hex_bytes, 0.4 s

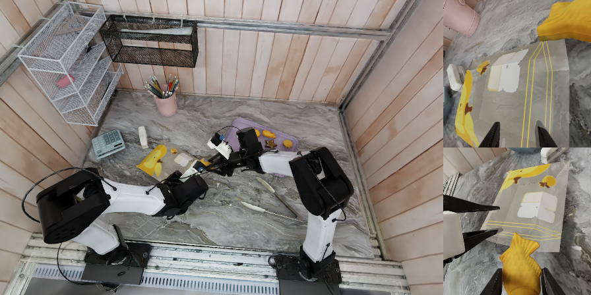R -28 762 431, -88 48 7, 25 33 91, 38. L -139 786 398, -13 56 82, 71 63 -32, 34. Camera 842, 2 83 56, 100 -2 0

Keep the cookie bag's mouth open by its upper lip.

8008008008008008009E083385A8267AF8EF93DA28
